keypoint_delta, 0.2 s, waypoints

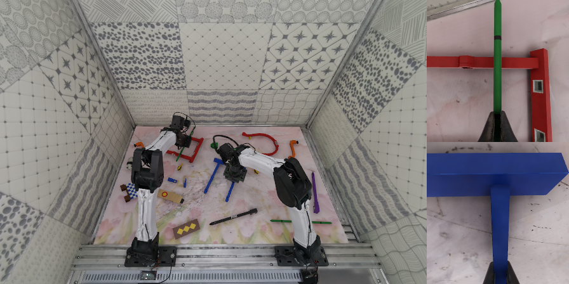R 112 853 448, 5 100 6, 93 -3 -38, 12. L -158 821 675, 15 86 49, 95 1 -31, 8. Camera 881, 0 77 64, 100 0 0

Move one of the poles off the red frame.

R498468500509499507486500516 L499480494492501501508501496
